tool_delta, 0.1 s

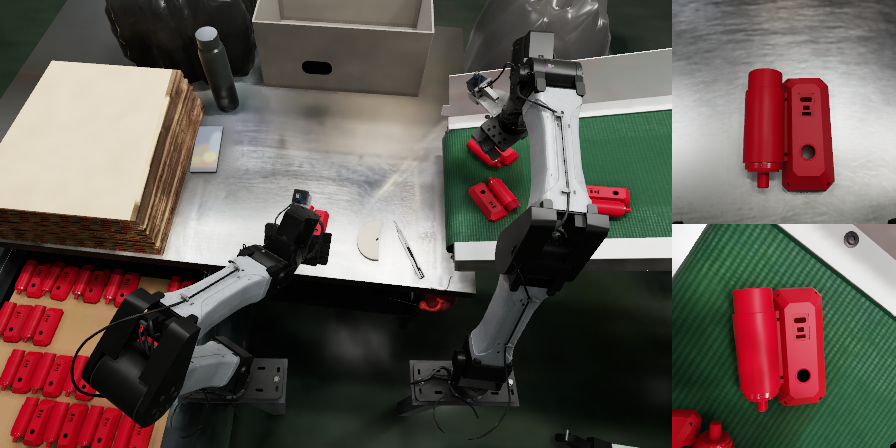R 344 640 541, 20 92 34, 79 -36 49, 88. L -68 808 400, 12 75 66, 98 0 -18, 91. Camera 889, 1 88 47, 100 -1 0

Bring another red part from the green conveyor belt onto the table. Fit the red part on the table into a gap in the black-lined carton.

R502500515502497499501 L500501514500501500501
